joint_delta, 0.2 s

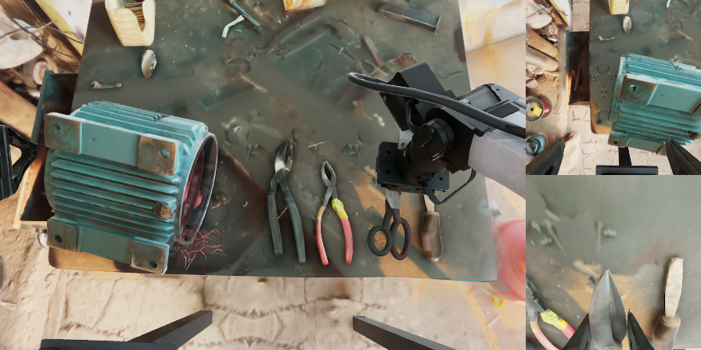R joints 26 112 81 -59 1 32, 323 -152 50, 0 0 -100, -11 -99 0, 31. L joints 12 78 98 -84 5 11, 278 354 306, 46 1 -89, -1 -100 -1, 92. Camera 155 52 658, 28 3 -96, 2 -100 -2

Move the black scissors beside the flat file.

R499522476530498472469 L500500500500500500501
